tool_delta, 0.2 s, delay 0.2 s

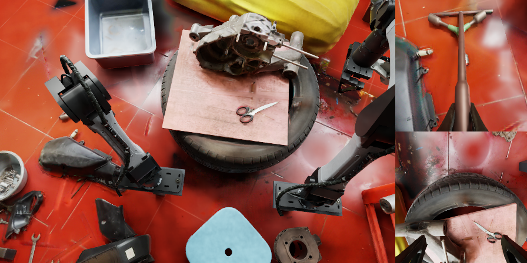R 436 663 428, -1 100 -1, -40 -1 -92, 92. L -387 933 412, -39 86 32, 64 0 77, 18. Camera 1066, 0 93 36, 100 0 0

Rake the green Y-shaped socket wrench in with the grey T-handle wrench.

R500500500500500500501 L552501481500500499485
